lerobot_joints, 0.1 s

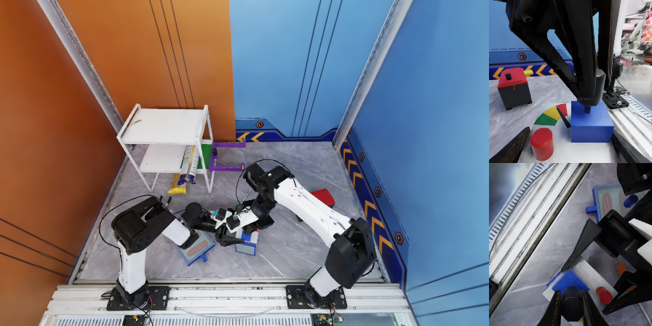R joints 38 90 81 -79 -30 -85, 171 -69 184, -26 42 -87, 84 54 0, 20. L joints -41 115 33 84 61 -2, 191 -57 129, -21 -98 0, -98 21 -2, 76. Camera -125 -63 879, 64 0 -76, -1 -100 -1
{"right_j1.pos": 37.6, "right_j2.pos": 89.8, "right_j3.pos": 80.6, "right_j4.pos": -78.5, "right_j5.pos": -30.2, "right_j6.pos": -85.1, "right_grip.pos": 20, "left_j1.pos": -41.1, "left_j2.pos": 115.0, "left_j3.pos": 33.3, "left_j4.pos": 83.8, "left_j5.pos": 61.3, "left_j6.pos": -1.6, "left_grip.pos": 78}

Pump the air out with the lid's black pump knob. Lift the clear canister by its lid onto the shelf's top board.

{"right_j1.pos": 37.4, "right_j2.pos": 89.9, "right_j3.pos": 83.9, "right_j4.pos": -81.6, "right_j5.pos": -30.4, "right_j6.pos": -85.3, "right_grip.pos": 0, "left_j1.pos": -41.0, "left_j2.pos": 115.8, "left_j3.pos": 32.9, "left_j4.pos": 82.1, "left_j5.pos": 61.9, "left_j6.pos": -1.9, "left_grip.pos": 35}
